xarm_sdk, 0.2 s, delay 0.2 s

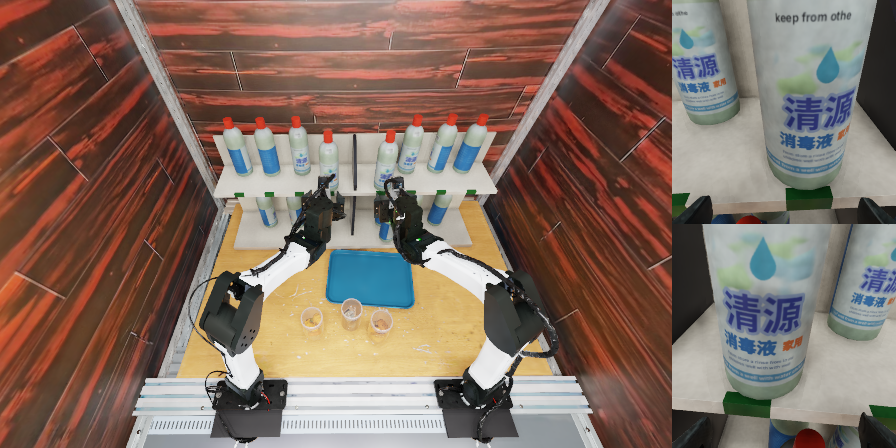R 509 -109 283, 98 5 -17, 7 -99 9, 81. L 510 104 292, 99 -3 -13, -3 -100 -5, 81. Camera -107 63 902, 63 1 -78, 0 -100 -1
right.set_servo_cartesian([508.7, -109.0, 282.8, 153.1, -79.0, 30.3])
right.set_gripper_position(744)
left.set_servo_cartesian([509.9, 104.3, 291.5, -160.2, -82.0, -21.5])
left.set_gripper_position(745)

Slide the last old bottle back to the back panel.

right.set_servo_cartesian([515.0, -97.6, 321.7, 152.6, -86.0, 28.7])
right.set_gripper_position(749)
left.set_servo_cartesian([514.0, 93.0, 327.3, -161.3, -87.6, -18.5])
left.set_gripper_position(749)
